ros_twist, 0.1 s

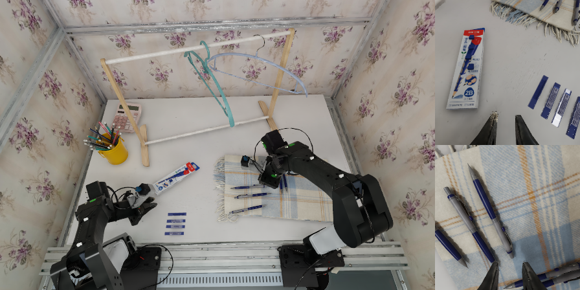R 258 -163 79, 10 23 -97, 94 -35 2, 26. L 176 243 76, 43 -66 -62, -84 -55 0, 21. Camera -129 -7 923, 54 1 -84, -1 -100 -2

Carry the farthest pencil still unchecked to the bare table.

right_twist: {linear: {x: 0.012, y: 0.082, z: -0.041}, angular: {x: -0.24, y: -0.01, z: 0.71}}
right_gripper: {position: 0.030}
left_twist: {linear: {x: 0.000, y: 0.000, z: 0.000}, angular: {x: 0.00, y: 0.00, z: 0.00}}
left_gripper: {position: 0.022}
